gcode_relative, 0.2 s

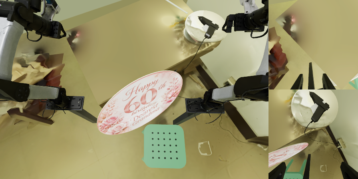R 275 -442 314, 48 0 -88, 3 -100 2, 95. L 263 351 275, 43 -14 -89, -22 -97 5, 34. Camera -224 -14 839, 35 2 -94, 2 -100 -1

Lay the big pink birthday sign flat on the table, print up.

T2 G91 G1 X-3.7 Y-17.2 Z-7.2 A-0.4 B-0.2 C-2.3 S33.9
